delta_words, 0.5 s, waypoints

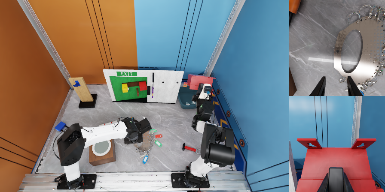R 338 609 575, 17 -22 96, 98 0 -18, 20. L -73 818 332, -3 98 21, 99 0 11, 37. Camera 888, -1 77 64, 100 1 0

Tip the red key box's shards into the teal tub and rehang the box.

R left 1 up 9 near 2 tipaway 2 ccw 1 tipright 1 close 20 L right 0 tipaway 0 close 1
